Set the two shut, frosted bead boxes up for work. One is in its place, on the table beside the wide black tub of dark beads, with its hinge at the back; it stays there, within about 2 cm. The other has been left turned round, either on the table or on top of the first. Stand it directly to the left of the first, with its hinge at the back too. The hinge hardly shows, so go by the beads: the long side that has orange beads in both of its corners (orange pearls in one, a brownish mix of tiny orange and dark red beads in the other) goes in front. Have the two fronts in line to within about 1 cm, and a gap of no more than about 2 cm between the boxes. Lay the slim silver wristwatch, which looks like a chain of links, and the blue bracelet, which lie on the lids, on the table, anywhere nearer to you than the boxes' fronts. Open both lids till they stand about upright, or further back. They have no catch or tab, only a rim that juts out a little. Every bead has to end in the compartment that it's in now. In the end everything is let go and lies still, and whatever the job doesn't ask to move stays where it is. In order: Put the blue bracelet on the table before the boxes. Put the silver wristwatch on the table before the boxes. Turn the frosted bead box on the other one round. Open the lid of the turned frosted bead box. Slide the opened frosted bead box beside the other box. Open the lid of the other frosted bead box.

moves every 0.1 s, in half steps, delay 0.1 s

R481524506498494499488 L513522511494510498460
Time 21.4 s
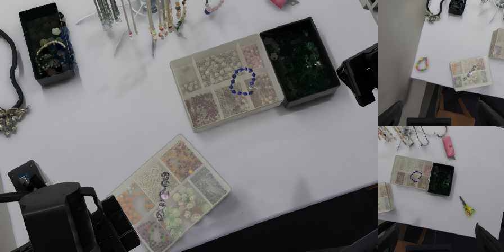C576 R557679320475589539586502550092 L461681264475588540587502550092

R464546513497488497488 L529546520488518498460
R456558512495486496494 L537560528484526497469
R451562513495484496500 L541566529482528496487
R449564514495484496500 L543566529482530496494
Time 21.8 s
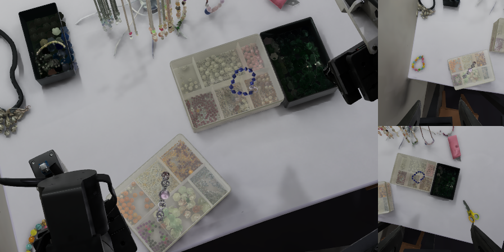C576 R552686322473589537583502555081 L464687267479591536590504543043

R451562513493484496500 L543562528484530497500
R452564511493484496500 L545564528485532495500
R451566515496482494500 L547566529485532495500
R452562511496484494500 L546562526483532494500
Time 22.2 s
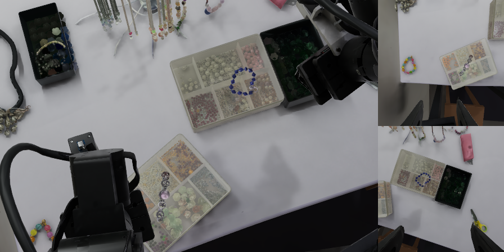C576 R543696325472590532578503562081 L471698272485594530595506529040

R452564511494482494500 L546566526483532494500
R449564512495482496500 L547568529483532494500
R451564513495484496500 L548568527485530495500
R452568509493484496500 L547572524483530494500
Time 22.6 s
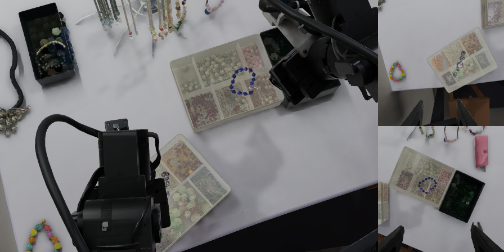C576 R535707328471592527572502569081 L477709277491597523599506514040

R454566510495484496500 L543572523483530494500
R457564508495484496500 L538568519485530495500
R470546502495488496500 L530548512489522496500
R477540500495488496500 L521536505491520495500
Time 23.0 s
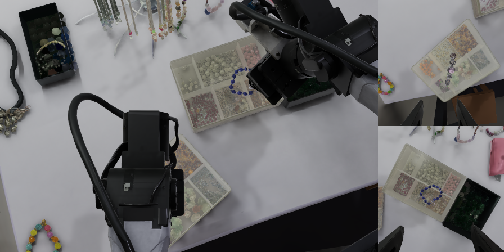C576 R529717330472593523567502574081 L483720280495599515600505500040

R478534501498488499500 L517530506491518495500
R480536502498488499500 L513532505491518495500
R482536496496488499500 L514530503491516495500
R482530496496490499500 L512524502495514496500
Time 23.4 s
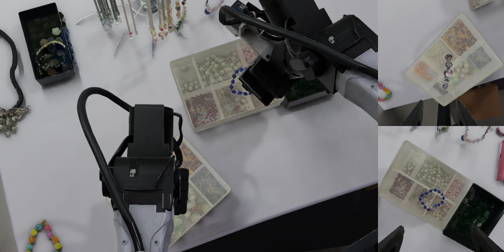C576 R527722331472594521564501577081 L484724281497599511600504493040

R483526494496490501500 L512520502495512496500
R485524495496490501500 L512520502495512496500
R485522495496492501500 L512522502495512496500
R482522496496492501500 L512520502495510496500
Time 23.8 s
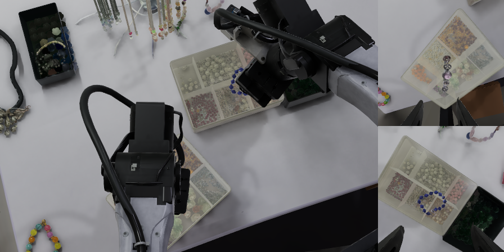C576 R526726332473594519561501579081 L485727281498600508599503488040

R483520494495492502500 L512518502495510496500
R485514495495494502500 L511514499497508497500
R487508494497494503500 L511508499499506496500
R489506494 L511506499499504496500
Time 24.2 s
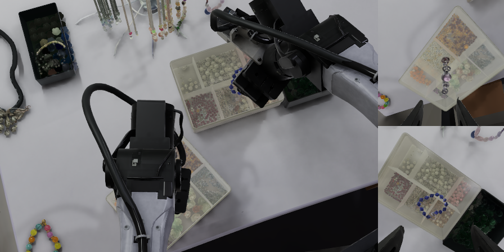C576 R525728332473595518560502580081 L485729282498600507599503485040

R489504494 L511506499
R489504494 L508504501
R492504493 L506504500
R493504496 L504504499
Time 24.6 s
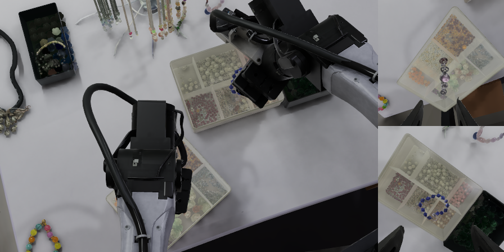C576 R524728331472594517558503581081 L486729282500600507599501484040

R497504497 L503504499
hold
hold
hold
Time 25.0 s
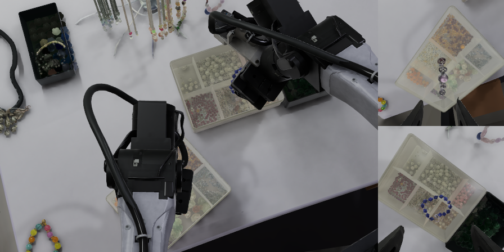C576 R523728331471594516558503582081 L486729281501600507599501484040

hold
R496520501 L502522501
R493536502 L504538501500496500500
R494544498 L506546496497494501500
R497540497 L504538495497494501500
R496526499 L501526496497492501500
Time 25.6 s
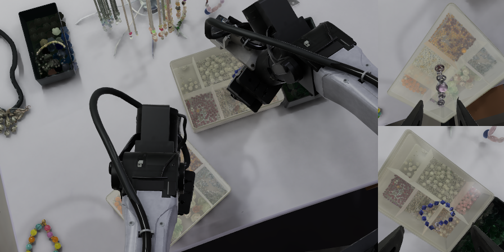C576 R522734331471594517557503582081 L487735282501600507599501483040

R498520499 L499520497499492502500
R499518502 L498518499500492500500
R501518503 L496518499499494502500
R501518503 L496518499499494502500
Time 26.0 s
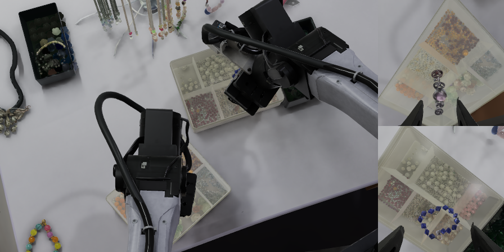C576 R521738331470594516556503583081 L488739282501600507599501484040

R501516503 L496518499499494502500
R499516502 L496516499
R502510501 L496510499
R502506501 L496504499
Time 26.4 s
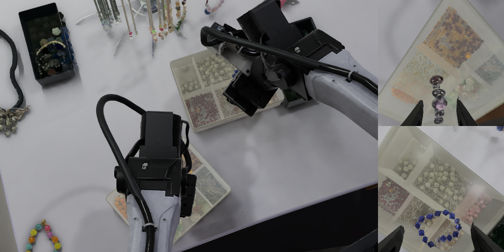C576 R521741331471594516556503583081 L488742282501600507599500484040

hold
hold
hold
hold
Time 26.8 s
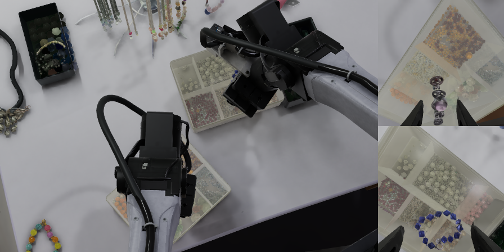C576 R521741331471594516556503583081 L488742281501600507599500485040

R501500503500506500495 L497500501500498500495
R501500503501504498495 L497500501500500500495
R501500503501504498494 L500500500500500500494
R504500501501502498494 L500500500500500500494
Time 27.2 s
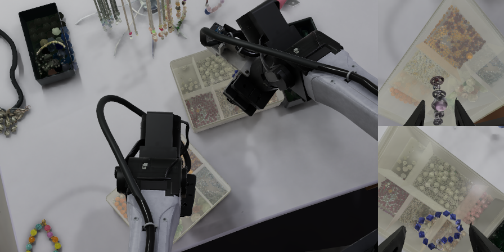C576 R521741331471594516558504582075 L488742281501600507599500486034

R502500501500500500494 L500500500500500500494
R502500501500500500494 L500500500500500500494
R502500501500500500494 L499500502500500500494
R502500501500500500494 L500500500500500500494
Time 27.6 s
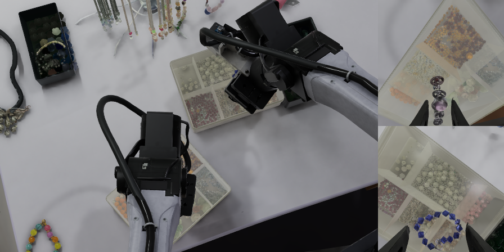C576 R521741331471594517558503581065 L488742281501600507599500486024

R502500501500500500494 L500500500500500500494
R502500501500500500494 L500500500500500500494
R502500501500500500494 L500500500500500500494
R502500501500500500494 L500500500500500500495
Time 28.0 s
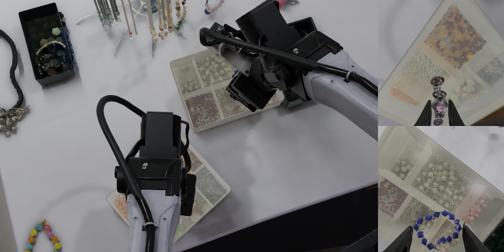C576 R521741331471594517558503581059 L488742281501600507599500486019

R502500501500500500495 L500500500500500500495
R500500500500500500495 L500500500500500500507
R506474494500500500507 L492474497
R511448487 L484448492
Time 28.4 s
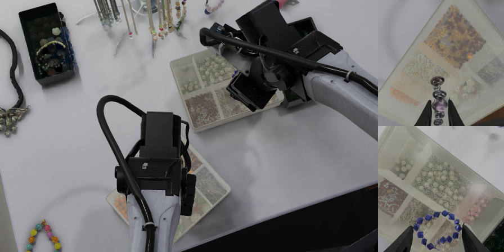C576 R521741331471594517558503581058 L488742281501600506599500486019

R528448467 L461448484
R537450460507500504500 L437452487511502499500
R541460455509498505500 L427458484513502500500
R549474449507498504500 L427472466508506501500
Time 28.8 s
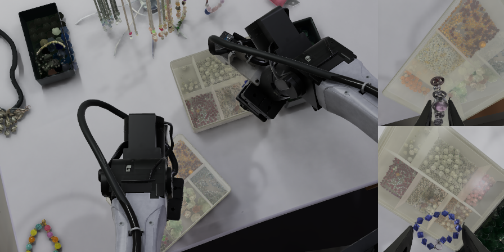C576 R526737325473595514558504581058 L481739278500600504599500489019

R555484445505498504500 L428484458506508500500
R552488446505498504500 L430488457504510499500
R550488447507498504500 L430488463506510500500
R551494444504496506500 L429490465508510501500
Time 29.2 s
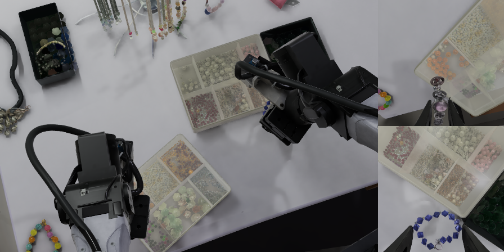C576 R535737315474595515559504581058 L469739271500600503600500491019

R548496447504496506500 L433494467506510500500
R536512455504496506500 L445508470506512500500
R525524464502496505500 L460518480509512499500
R520530473 L470522481507512498500
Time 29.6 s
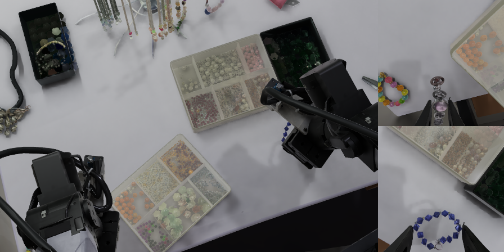C576 R544740306473595516559503581058 L458742266500600504600501491019

R513522481502496505500 L478516484505510498500
R505516491504496506500 L488516492505508498500
R498512499504496506500 L497516497505506498500
R496512501504498506500 L503516499503506497500
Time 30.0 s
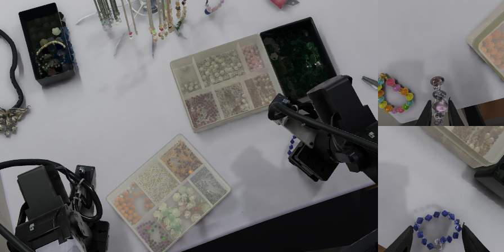C576 R546745303473595516559503581058 L454746263499600505599501488019

R496512501 L503516499501504496500
R496512499 L503516499
R496512499 L503518497
R496514499 L503518497
